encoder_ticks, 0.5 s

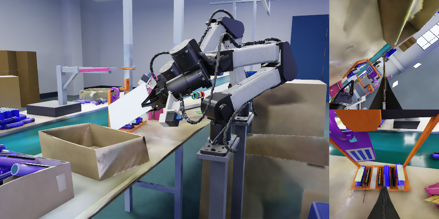R joints 55 106 49 15 36 29, 329 83 66, 83 18 -53, 18 -98 -4, 1. L joints 50 23 16 -29 35 -113, 203 309 129, 87 13 -48, 23 75 62, 1. Camera -165 1025 258, 39 -90 -18, -92 -39 0
2678,3249,2609,2224,2452,2380,1,2611,2311,2230,1723,2451,767,1

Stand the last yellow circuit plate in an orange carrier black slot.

2631,3338,2609,2373,2465,2309,0,2611,2311,2230,1721,2451,768,0
